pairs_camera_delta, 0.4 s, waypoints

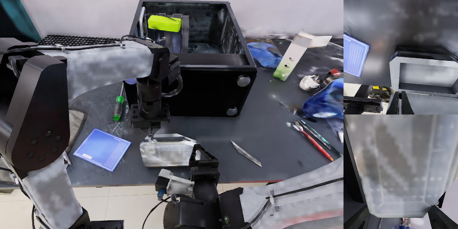R 67 119 522, -10 -60 80, 1 -80 -60, 79. L -61 56 561, -5 73 68, 99 -4 12, 5. Camera 564, 1 -63 -77

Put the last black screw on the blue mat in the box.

R: position x=+0 y=+0 z=+0 grip=-9 | L: position x=+40 y=+11 z=+15 rotation rx=-0.9 ry=+6.0 rz=+3.0 grip=-5
